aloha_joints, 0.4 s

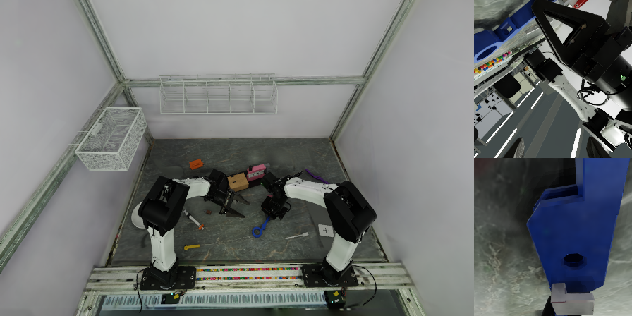R joints 35 104 62 -48 -13 71, 229 -101 25, -14 18 -97, -60 -80 -6, 10. L joints -26 110 59 -31 82 -59, 222 14 128, -41 -90 -13, 68 -40 62, 54. Camera -114 58 871, 64 -2 -77, -2 -100 1
[-0.448, 1.926, 1.036, -0.538, 1.426, -1.026, 0.58, 0.612, 1.822, 1.086, -0.840, -0.232, 1.244, 0.11]

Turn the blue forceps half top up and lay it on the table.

[-0.448, 1.926, 1.036, -0.538, 1.426, -1.026, 0.58, 0.613, 1.842, 1.085, -0.874, -0.229, 1.260, 0.00]
